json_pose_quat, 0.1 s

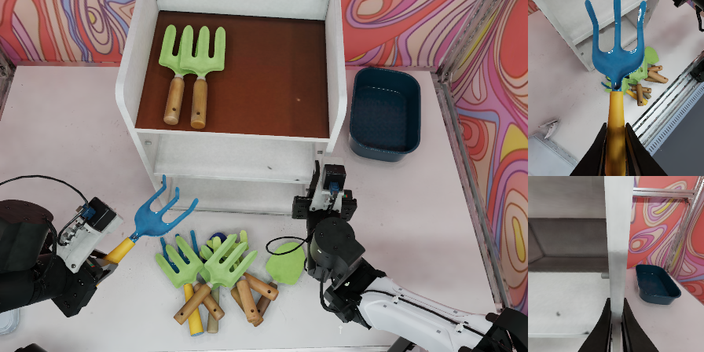R 336 -170 212, 100 -6 -5, -6 -100 -1, 12. L 159 180 234, 39 -42 -82, -69 -72 4, 24. Camera -18 -29 867, 46 -5 -89, -2 -100 5
{"right": {"position": [0.336, -0.170, 0.212], "rotation": [0.018, 0.723, -0.023, 0.690], "gripper": 0.012}, "left": {"position": [0.159, 0.180, 0.234], "rotation": [0.130, 0.888, -0.349, 0.270], "gripper": 0.024}}

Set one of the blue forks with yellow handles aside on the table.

{"right": {"rotation": [0.019, 0.723, -0.022, 0.690], "gripper": 0.008}, "left": {"position": [0.171, 0.199, 0.198], "rotation": [0.108, 0.913, -0.291, 0.266], "gripper": 0.020}}
